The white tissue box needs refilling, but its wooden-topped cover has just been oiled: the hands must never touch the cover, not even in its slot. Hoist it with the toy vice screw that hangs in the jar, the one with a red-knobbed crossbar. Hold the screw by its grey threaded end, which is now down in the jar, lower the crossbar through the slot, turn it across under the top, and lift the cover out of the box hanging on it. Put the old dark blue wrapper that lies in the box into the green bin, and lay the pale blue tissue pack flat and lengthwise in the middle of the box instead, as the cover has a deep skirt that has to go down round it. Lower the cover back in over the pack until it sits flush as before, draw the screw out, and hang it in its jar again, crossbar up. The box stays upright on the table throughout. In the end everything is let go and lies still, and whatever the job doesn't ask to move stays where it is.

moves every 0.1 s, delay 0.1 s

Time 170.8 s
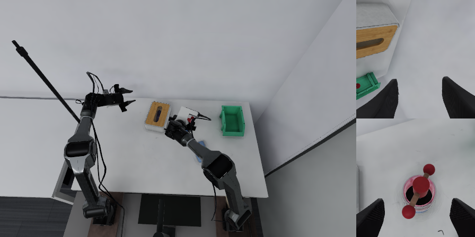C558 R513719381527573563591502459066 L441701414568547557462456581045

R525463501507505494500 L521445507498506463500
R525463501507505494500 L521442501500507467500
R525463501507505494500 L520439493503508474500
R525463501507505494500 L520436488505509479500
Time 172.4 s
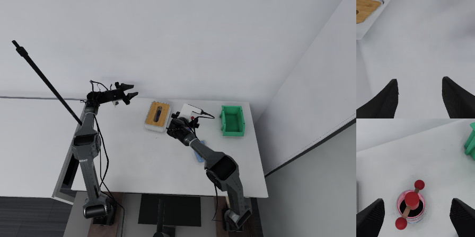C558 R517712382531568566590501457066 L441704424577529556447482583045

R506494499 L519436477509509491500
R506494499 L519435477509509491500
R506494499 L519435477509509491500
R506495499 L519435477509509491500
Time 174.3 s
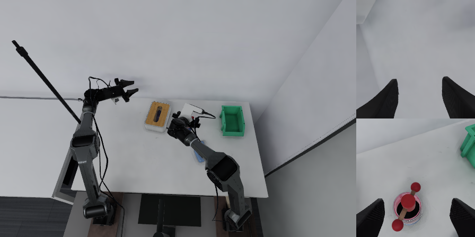C558 R518710382532568566590501456066 L444692421581522554449480584045

R499506501499500500500 L506485491502503498500
R497513503498499500500 L504490494502502498500
R495520505497498501500 L502496497
R492529507496498502500
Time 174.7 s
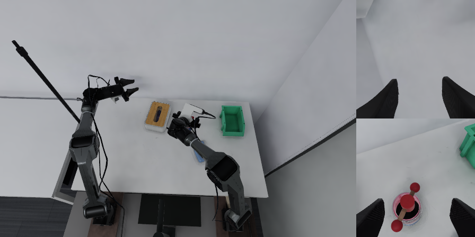C558 R519711382532568566590501456066 L446687419583519553451479585045

R490535507495497502500
R490535508496498503500
R491533509496498503500
R495529511497499503500
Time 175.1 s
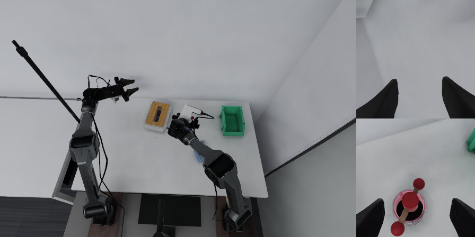C558 R518719384531570565590500457066 L446688419583519552451479585045

R498525513498499502500
R499520514
R499517515501499502500
R498511513
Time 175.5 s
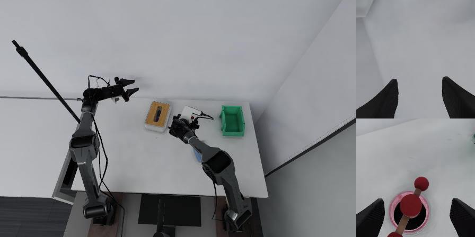C558 R519726387531571563590499457066 L446688419583518552451480585045

R497508511
R497505507
R496503505
R495501504
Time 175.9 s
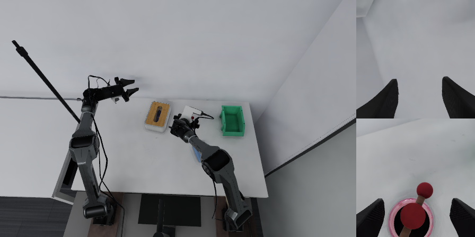C558 R519729390530571564591500458066 L446688419583518552451479585045

R495501503
R495501503
R495501503
R495501503
R495501503
R495501503
R496501502
R497500501
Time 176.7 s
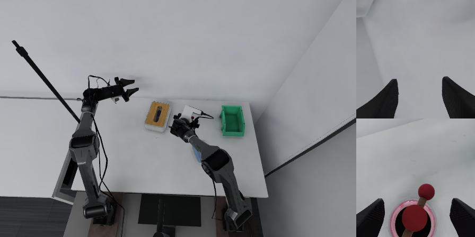C558 R519729391530571564591500458066 L446688419583518552451480585045

R498500500
hold
hold
hold
R500501499499500500460
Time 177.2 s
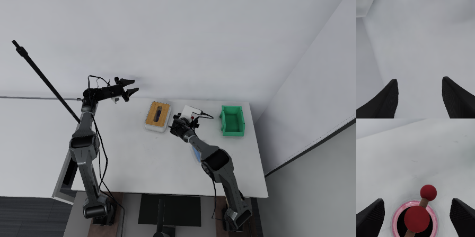C558 R519729391529570565591501458066 L446688419583518552451480585045

R500501499499500500460
R500501499499500500460
R500501499500500500467
R500501499500500500477
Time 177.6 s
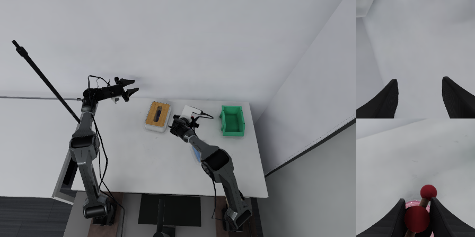C558 R519729391529571565591501458023 L446688419583518552451480585045

R500501499500500500478
R500501499500500500478
R500499499
R500498498
R500492498
R500486497499499501490
R499474497
R499464497
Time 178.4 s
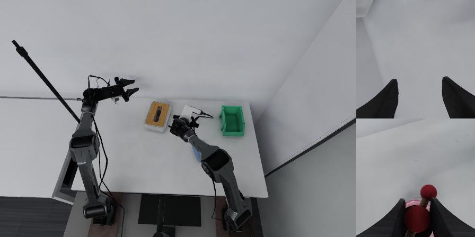C558 R518728391528572564591501459023 L446688419583518552451480585045

R501453498 L505501500499501500500
R502449498 L510502499499502501500
R504454496499499502490 L522504497499504501500
R505461494496497504490 L534507496499506501500
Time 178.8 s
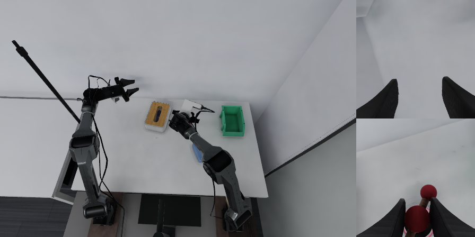C558 R518714391528572564591501459023 L447688418584518551452480585045

R509477491492496509490 L549510493498509502500
R511489489488494513490 L557513491498510502500
R513502486485493519490 L561516489498511503500
R513511484484492524490 L561518488498510503500
